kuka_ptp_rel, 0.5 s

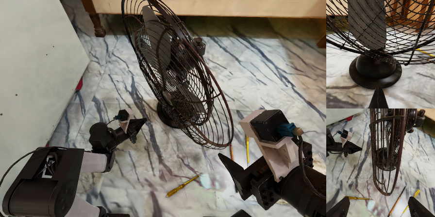R joints 30 54 101 -83 2 -10, 165 -143 414, 71 38 -59, 56 -82 15, 81. L joints -1 101 24 69 49 1, 365 96 133, 64 -76 -9, -76 -65 9, 0. Camera 61 0 715, 53 3 -85, 3 -100 -2

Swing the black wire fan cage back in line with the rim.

R: PTP_REL {A1 13.29, A2 0.92, A3 1.32, A4 -0.72, A5 10.25, A6 5.63}
R: GRIP(79.4)
L: PTP_REL {A1 -0.41, A2 2.98, A3 0.67, A4 3.76, A5 0.36, A6 -0.79}
